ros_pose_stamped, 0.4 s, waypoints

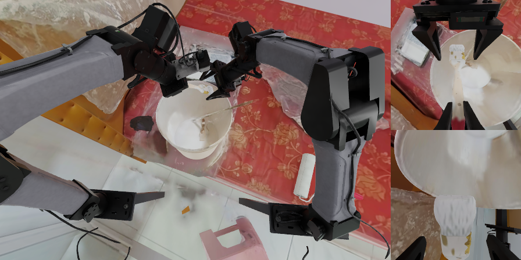R 410 1 463, -14 71 -69, -92 -35 -17, 75. L 368 71 546, 31 -36 -88, -92 -35 -18, 14. Camera 67 -1 994, 32 6 -94, 7 -100 -4
right_pose: {position: {x: 0.4095, y: 0.0013, z: 0.4631}, orientation: {x: -0.775, y: 0.494, z: 0.272, w: 0.285}}
right_gripper: {position: 0.0750}
left_pose: {position: {x: 0.3677, y: 0.0710, z: 0.5464}, orientation: {x: 0.785, y: -0.568, z: 0.239, w: 0.059}}
left_gripper: {position: 0.0143}

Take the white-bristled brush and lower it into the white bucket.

right_pose: {position: {x: 0.4145, y: -0.0201, z: 0.4857}, orientation: {x: -0.775, y: 0.494, z: 0.272, w: 0.285}}
right_gripper: {position: 0.0758}
left_pose: {position: {x: 0.3649, y: 0.0717, z: 0.5398}, orientation: {x: 0.796, y: -0.559, z: 0.225, w: 0.058}}
left_gripper: {position: 0.0000}
